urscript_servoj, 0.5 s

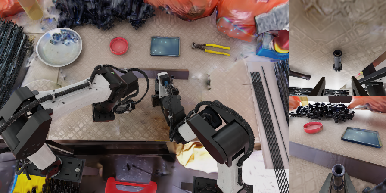R joints 43 121 36 69 18 5, 371 -27 34, 87 40 -28, 42 -91 0, 18. L joints -40 102 67 -73 -10 30, 202 174 54, -12 33 -94, -95 -32 0, 42. Camera 8 -14 853, 34 4 -94, 14 -99 1
servoj([0.7529, 2.1095, 0.6225, 1.1956, 0.3124, 0.0883]) # right
rq_move(205) # right
servoj([-0.6954, 1.7822, 1.1698, -1.2699, -0.1804, 0.5163]) # left
rq_move(140) # left

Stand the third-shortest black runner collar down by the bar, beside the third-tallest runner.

servoj([0.7615, 2.0753, 0.5838, 1.2084, 0.3200, 0.0945]) # right
rq_move(142) # right
servoj([-0.6970, 1.8303, 1.0843, -1.1278, -0.1850, 0.5158]) # left
